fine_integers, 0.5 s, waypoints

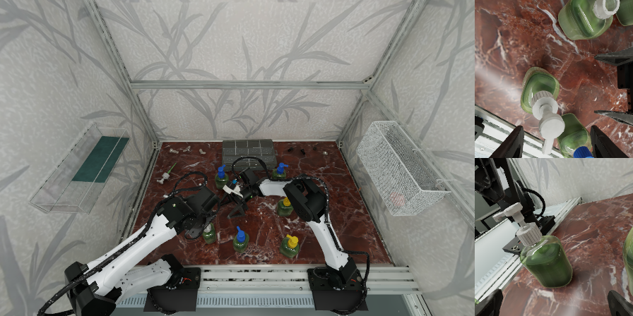R 248 121 84, -58 81 -10, 77 50 -41, 90. L 165 188 168, 32 -8 -94, 69 -67 29, 57. Camera -115 56 886, 64 1 -77, 1 -100 -1
24806,12120,8435,-10697,-13099,-3939,8992,16515,18823,16802,26675,11697,3882,5729

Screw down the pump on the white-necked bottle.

22771,12832,7096,-8063,-14608,-6668,9030,16513,18825,16818,26672,11696,3883,5774
